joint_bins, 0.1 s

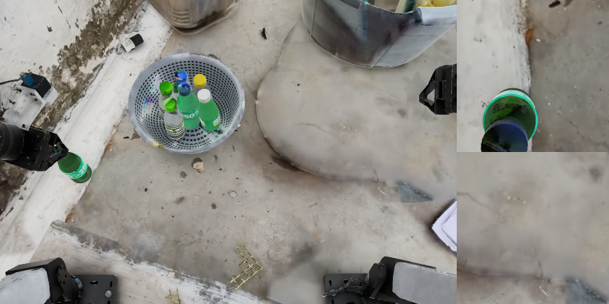R joints -13 78 97 -84 -6 -11, 275 -354 305, 44 0 -90, -1 -100 -1, 61. L joints 11 67 62 -67 13 28, 246 316 181, 34 -16 -93, -34 -94 4, 51. Camera -19 -6 742, 41 -1 -91, -1 -100 1

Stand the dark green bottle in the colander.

128 128 128 128 128 128 164 129 128 129 126 126 127 139
